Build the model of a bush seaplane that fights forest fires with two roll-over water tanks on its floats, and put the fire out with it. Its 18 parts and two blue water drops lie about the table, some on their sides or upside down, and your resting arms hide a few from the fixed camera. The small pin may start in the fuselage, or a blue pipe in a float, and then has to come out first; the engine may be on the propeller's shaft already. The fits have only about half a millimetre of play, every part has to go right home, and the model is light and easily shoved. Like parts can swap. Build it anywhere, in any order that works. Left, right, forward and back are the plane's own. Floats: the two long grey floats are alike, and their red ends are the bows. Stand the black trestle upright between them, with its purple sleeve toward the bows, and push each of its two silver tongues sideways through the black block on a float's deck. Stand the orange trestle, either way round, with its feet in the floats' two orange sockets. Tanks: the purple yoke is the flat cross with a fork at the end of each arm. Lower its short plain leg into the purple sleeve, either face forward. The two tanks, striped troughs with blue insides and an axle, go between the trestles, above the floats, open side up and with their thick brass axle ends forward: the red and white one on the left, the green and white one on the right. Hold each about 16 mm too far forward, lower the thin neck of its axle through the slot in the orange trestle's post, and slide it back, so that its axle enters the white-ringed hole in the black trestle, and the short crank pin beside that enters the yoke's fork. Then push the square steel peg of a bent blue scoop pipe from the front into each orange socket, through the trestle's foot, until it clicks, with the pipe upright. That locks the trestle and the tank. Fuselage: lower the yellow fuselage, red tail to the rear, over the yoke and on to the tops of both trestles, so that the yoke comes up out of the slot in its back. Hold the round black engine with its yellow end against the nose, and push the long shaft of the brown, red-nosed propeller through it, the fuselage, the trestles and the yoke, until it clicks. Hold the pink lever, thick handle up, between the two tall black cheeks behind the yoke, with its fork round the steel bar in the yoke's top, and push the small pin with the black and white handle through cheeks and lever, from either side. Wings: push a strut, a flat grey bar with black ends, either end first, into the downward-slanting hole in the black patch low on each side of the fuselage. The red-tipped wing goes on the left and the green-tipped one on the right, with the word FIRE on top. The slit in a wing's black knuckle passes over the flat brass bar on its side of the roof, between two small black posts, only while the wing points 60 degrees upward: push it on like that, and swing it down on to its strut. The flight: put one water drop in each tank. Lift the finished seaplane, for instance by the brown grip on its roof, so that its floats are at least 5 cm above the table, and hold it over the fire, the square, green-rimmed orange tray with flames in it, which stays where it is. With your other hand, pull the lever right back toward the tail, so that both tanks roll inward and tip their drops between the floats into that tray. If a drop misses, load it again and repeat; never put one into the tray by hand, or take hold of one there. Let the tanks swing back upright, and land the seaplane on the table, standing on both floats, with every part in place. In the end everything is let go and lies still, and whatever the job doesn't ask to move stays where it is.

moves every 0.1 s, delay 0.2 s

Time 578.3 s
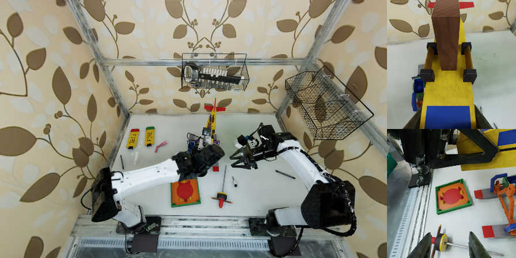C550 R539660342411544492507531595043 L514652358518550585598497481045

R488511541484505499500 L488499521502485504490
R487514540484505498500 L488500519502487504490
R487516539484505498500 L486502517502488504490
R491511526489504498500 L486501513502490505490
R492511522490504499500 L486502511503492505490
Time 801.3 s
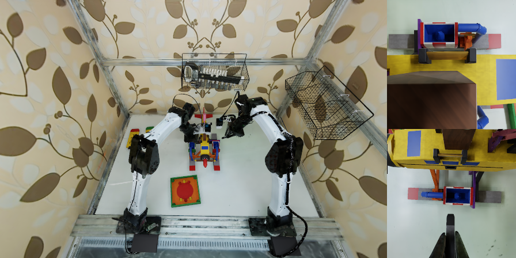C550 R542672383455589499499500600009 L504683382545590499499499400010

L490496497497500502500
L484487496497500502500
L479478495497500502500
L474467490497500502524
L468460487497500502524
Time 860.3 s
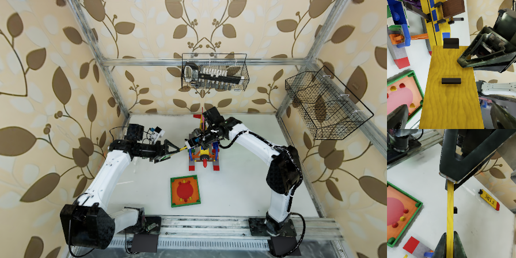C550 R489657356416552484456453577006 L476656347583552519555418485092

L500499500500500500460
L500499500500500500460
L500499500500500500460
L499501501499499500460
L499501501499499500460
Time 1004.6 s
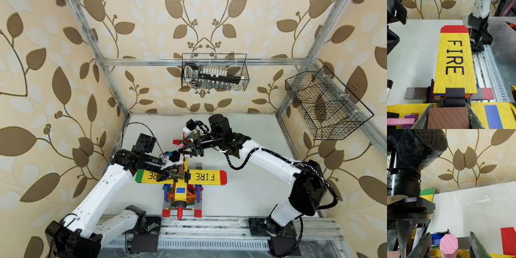C550 R483640346404527496502523597041 L488654323586552495496497400033

R500496500
R500496500
R500496500
R500496500
R503496500
R506496501
R514495501
R521496501500499499500
R530497500
R536500498499498497500
R541503498499500497500
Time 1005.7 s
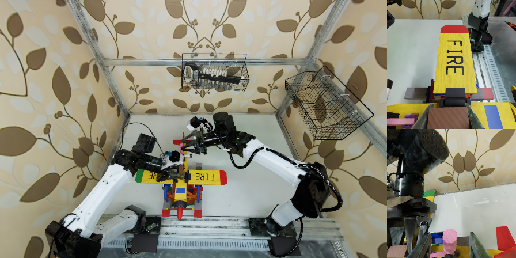C550 R488636347403525497502522598041 L488654323586552495496497400033

R544506499499501496500
R538509499499501496500
R537512501499504495507
R538516502500506495507
R543518504500509494500 L500500501
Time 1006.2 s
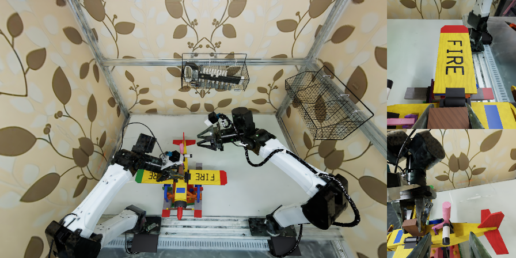C550 R504632349403525502507520598042 L488654323586552495496497400033

R530515502500506495500
R529516501500507495500 L501499502
R532520501500509494500 L502499504
R541524502500512493500 L503499506
R533519503501510494500 L503499507
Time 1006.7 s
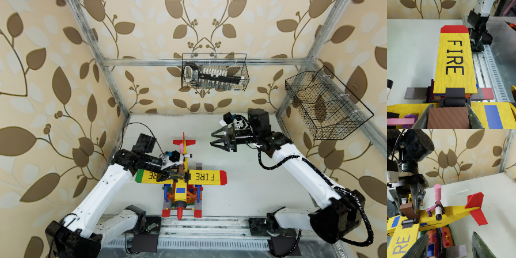C550 R518633350405528513518516597047 L488654323586552495496497400033

R532520501501510493507 L504498510502500499490
R534525500500512493507 L505496513
R541529499499514492500 L507495517
R532524499499511493500 L506494514
R531524498499511493500 L506492516
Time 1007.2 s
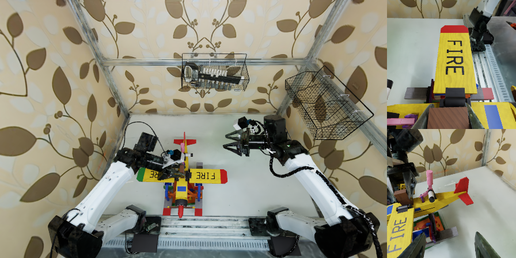C550 R533636349410532529534512593053 L489655325585552495496496400033

R533529496499512492500 L507488517504499499490
R540533494498515491500 L508488521504499499490
R529526495498511492500 L507488517504499499490
R528527493498511493506 L508489518503499499490
R531532492497512492506 L508490519
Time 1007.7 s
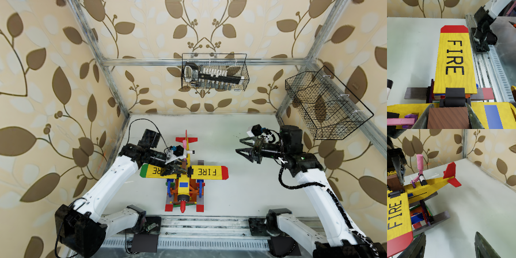C550 R549641347419536547552505585053 L491656330585552495496496400033

R533534491496513492500 L508490520
R528528492497511493500 L510489524503499499490
R521526493497509494500 L511488527503499499490
R514523497496506496500 L512488529503499499490
R508518499495503497500 L513489530504499499490
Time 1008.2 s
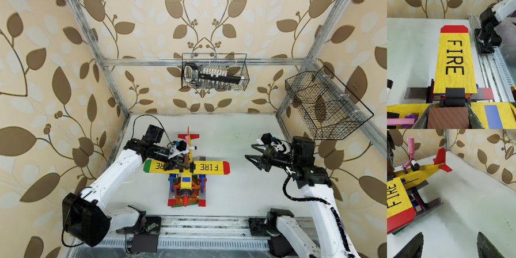C550 R559647343429539559564500577059 L494656337585552494496495400033

R504514501495501498500 L513489530504499499490
R503513502495501499500 L513489529503499500490
R503513502496501499500 L513489530503499500490
R503512502496501499500 L513489530503499500490
R502512502496501499500 L512490530503499500490
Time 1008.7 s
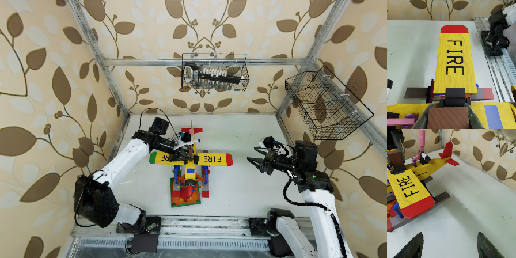C550 R560648342431540561565498576059 L498656346585552494496496400033

R502512502496501499500 L512490529503498500490
R502512502496501499500 L512490529503498500490
R502512502496501499500 L512490529503498500490
R502512502496501499500 L512490530503499500490
R502512502496501499500 L512490530503499500490
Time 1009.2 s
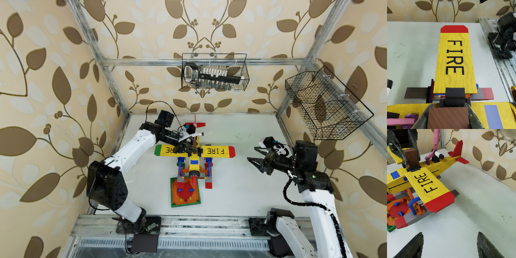C550 R560648342431540561566498576059 L503656356586551494496496400033

R502511502496501499500 L511490529503499500490
R501508502497500499500 L511490527503499501490
R501505501 L511491526
R500503500 L511491526
R500502499 L510493524
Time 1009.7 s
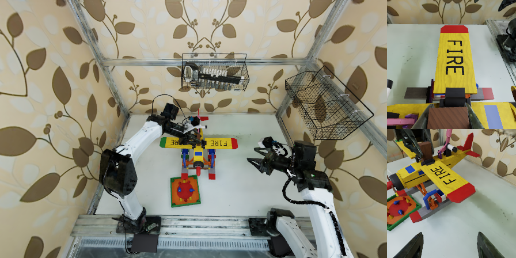C550 R561650342432542560566500575059 L507656367586551495496497400033

L509493523
L508495520
L507496518
L506497516
L506497514502498501490
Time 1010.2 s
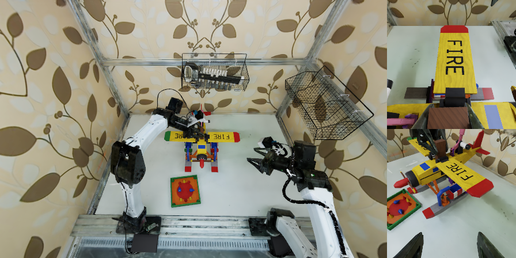C550 R561651342432542560566500575059 L512656377586551495496498400033

L506497514
L506497514
L507495517503498500490
L507495518504498500490
L506495517504498500490
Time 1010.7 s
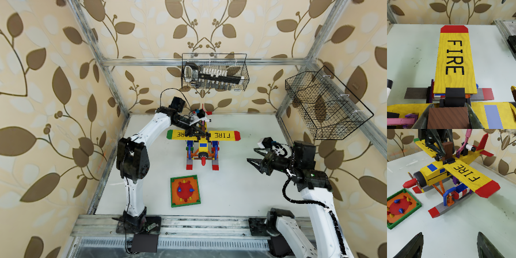C550 R561651342432543559566500575059 L514659381586551494496496400033

L506495515504498500490
L504496511504499500490
L503496509504498500490
L502497507504499500490
L502498506504499500490
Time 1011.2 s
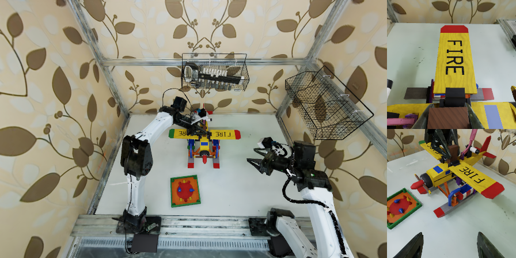C550 R561651342432543559566501575059 L515662384586551494496496400033

L502501505503499501490
L501505504503499501490
L501506503
L500507502
L500502502
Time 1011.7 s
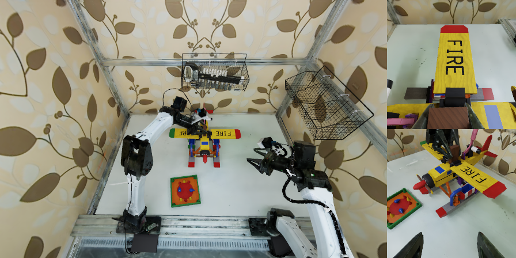C550 R561651342432543559566501575059 L515663385586551495496498400033

L501499503
L501497504503498501490
L501497503502498501490
L501497503
L500497502
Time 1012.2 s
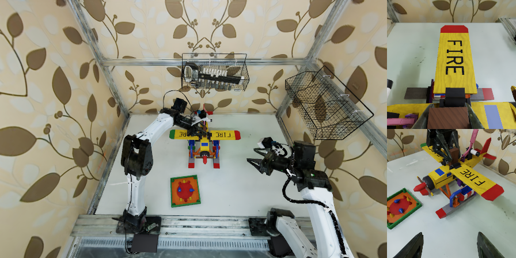C550 R561651342432543559566501575059 L515664385586551495496498400033

L500497502
L500497502
L500497502
L500497502
L500497502
L500497502
L500497503
L499497503503499501490
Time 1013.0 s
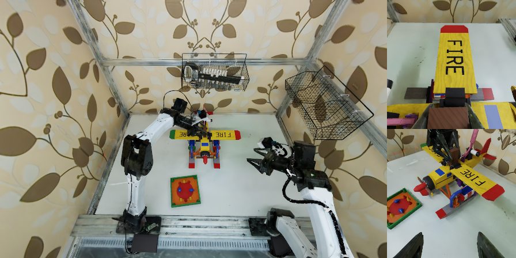C550 R561651342432543559566501575059 L516664385586551495496497400033

L498497503
L498497503
L499497502
L499497502
L498497502
L499497501
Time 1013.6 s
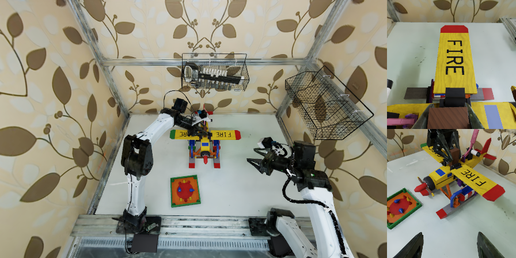C550 R561651342432543559566501575059 L516664385586551496497498400033

L499497501
L499497501
L499497501
L499498501
L499499501
L499500501
L499502501
L499504500503500501490
L499505500
L499505500
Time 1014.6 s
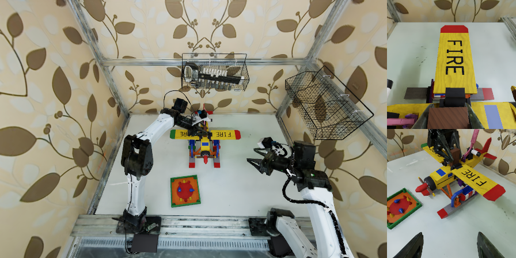C550 R561651342432543559566501575059 L516665386586551497497498400033

L500503500503500500490
L501502500504500500490
L501501500504500500490
L500499499504500500490
L500497500504500500490
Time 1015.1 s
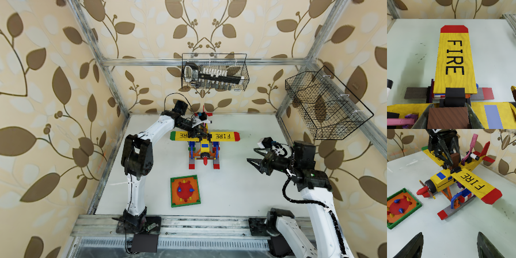C550 R561651342432543559566501575059 L516669385585552497497498400033

L499497500504500500490
L499496500503500500490
L499496500503500500490
L499496499
L499497499
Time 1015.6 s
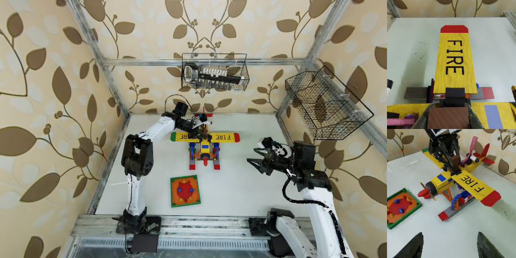C550 R561651342432543559566501575059 L516670386585552497497499400033

L499498499
L499499498
L499499498
L499500498
L499501498
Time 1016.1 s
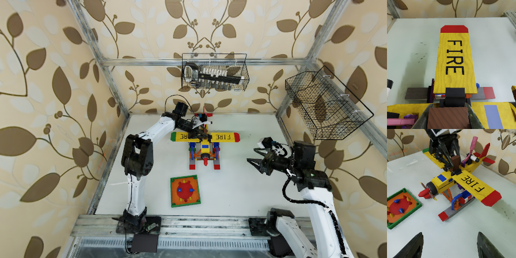C550 R561651342432543559566501575059 L516670386585552498497500400033

L499501498
L499502498
L499502498
L499502498
L499502498
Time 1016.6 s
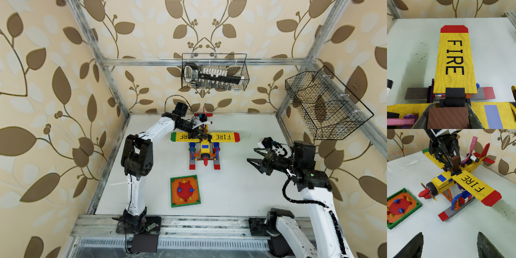C550 R561651342432543559566501575059 L516670386586552498498500400033

L499502498
L499502498
L499502499
L499502499
L499502499
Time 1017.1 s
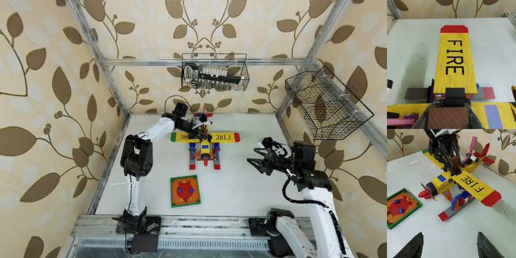C550 R561651342432543559566500575059 L516670385586552498498501400033

L499502499
L499502499
L499502499
L499502499
L499502500
L499502500
hold
L499502500
L499502500
L499502500
L499502500
L499503500
L499503500
L499504500
L499504500
L499504500
L499504501
L499504501
L499504501
L499504501
L499504501
L499504501
L499504501
L499504501
L499504501
L499504501
L499504501
L499504501
L499504501
L499504501
L499504501500500501539
L499504501500500501539
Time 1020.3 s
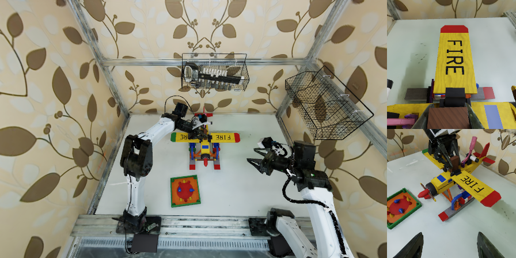C550 R561651342432543559566500575059 L516670385586551498497501400033

L499504500499500501533
L498506498495498502500
L497507497493497502500
L497508496492497502500
L497509496491497502500
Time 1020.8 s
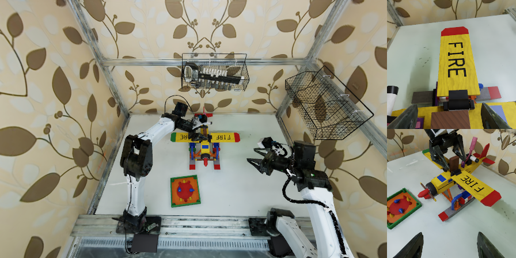C550 R561651342432543559566500575059 L517669386586550500495509401071

L497511496490497503500
L497512495489497503500
L496512495489497503500
L496513495489497503500
L496513495489497503500
L497512495489497503500
L497513495489497503500
L496513495489497503500
L496512495489497503500
L496512495489497503500
L497512495489497503500
L496512495489497503500
